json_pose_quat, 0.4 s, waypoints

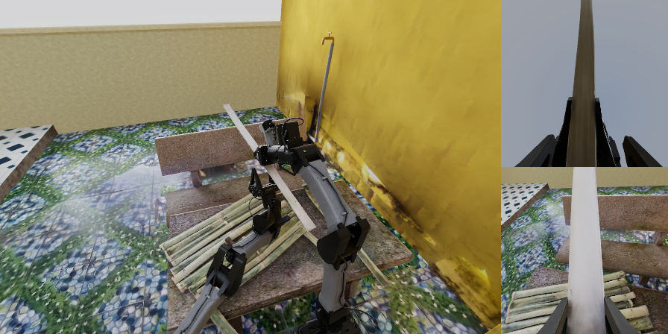R 470 -167 427, 85 28 -45, 25 -96 -12, 33. L 432 -165 382, 60 7 80, -26 96 11, 69. Camera -226 77 901, 78 -23 -59, -29 -96 0
{"right": {"position": [0.470, -0.167, 0.427], "rotation": [0.117, -0.848, -0.077, -0.511], "gripper": 0.033}, "left": {"position": [0.432, -0.165, 0.382], "rotation": [0.938, 0.011, 0.316, 0.144], "gripper": 0.069}}

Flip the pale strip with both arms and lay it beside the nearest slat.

{"right": {"position": [0.474, -0.165, 0.424], "rotation": [0.117, -0.847, -0.077, -0.513], "gripper": 0.000}, "left": {"position": [0.431, -0.165, 0.381], "rotation": [0.938, 0.017, 0.315, 0.144]}}
